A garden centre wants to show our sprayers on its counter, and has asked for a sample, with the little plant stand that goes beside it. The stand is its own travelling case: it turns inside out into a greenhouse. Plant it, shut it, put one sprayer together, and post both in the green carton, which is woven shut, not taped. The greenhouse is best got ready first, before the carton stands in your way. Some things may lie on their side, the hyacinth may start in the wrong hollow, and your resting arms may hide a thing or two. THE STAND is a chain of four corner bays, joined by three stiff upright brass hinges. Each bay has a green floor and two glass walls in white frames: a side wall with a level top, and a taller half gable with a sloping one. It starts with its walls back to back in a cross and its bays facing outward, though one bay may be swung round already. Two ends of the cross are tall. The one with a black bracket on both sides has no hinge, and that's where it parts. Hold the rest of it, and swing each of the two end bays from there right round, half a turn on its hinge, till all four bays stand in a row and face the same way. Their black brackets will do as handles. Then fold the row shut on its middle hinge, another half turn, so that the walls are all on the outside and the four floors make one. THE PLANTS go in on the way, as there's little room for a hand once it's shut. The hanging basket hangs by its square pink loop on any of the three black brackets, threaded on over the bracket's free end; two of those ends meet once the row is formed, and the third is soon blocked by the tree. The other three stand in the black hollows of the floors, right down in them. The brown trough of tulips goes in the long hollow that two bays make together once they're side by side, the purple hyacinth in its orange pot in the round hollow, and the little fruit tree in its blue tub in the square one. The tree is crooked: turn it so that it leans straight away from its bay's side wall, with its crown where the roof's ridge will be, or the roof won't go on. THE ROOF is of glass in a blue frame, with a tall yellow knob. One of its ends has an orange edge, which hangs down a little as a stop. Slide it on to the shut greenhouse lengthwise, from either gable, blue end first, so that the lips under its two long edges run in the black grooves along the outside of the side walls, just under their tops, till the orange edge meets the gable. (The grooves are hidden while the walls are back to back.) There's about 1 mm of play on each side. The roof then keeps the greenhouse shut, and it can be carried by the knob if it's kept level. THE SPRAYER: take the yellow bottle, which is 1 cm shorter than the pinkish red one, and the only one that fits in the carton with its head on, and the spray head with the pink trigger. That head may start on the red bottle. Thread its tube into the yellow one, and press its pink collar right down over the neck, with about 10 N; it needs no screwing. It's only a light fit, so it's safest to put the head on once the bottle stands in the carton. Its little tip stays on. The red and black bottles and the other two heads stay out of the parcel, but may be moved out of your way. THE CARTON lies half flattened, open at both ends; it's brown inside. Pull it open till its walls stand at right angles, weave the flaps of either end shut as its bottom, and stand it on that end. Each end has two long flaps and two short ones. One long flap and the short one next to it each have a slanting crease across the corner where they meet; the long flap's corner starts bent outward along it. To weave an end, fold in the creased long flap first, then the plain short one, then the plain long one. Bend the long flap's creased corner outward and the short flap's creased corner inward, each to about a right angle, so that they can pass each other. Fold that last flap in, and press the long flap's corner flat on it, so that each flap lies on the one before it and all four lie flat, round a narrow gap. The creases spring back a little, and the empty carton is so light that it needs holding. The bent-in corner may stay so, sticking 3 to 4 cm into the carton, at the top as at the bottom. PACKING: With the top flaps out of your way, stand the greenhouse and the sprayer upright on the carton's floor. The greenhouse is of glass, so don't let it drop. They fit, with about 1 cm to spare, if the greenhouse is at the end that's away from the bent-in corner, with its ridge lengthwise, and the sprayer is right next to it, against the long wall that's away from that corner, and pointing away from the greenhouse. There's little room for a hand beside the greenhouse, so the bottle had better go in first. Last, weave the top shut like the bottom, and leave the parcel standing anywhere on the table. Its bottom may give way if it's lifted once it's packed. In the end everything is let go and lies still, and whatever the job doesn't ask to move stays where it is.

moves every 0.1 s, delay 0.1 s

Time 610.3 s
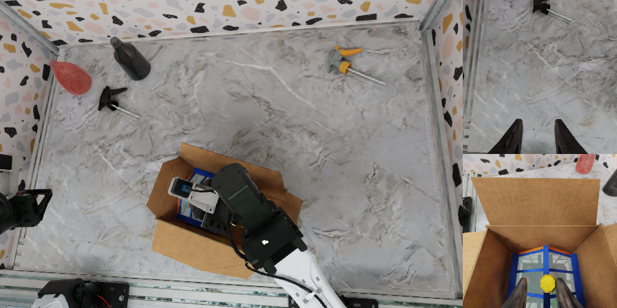C571 R454662274421556526531500595031 L369657278499584554600501501032

R510462499
R508466499498500497500
R507468498497501497500
R506483499497501497500
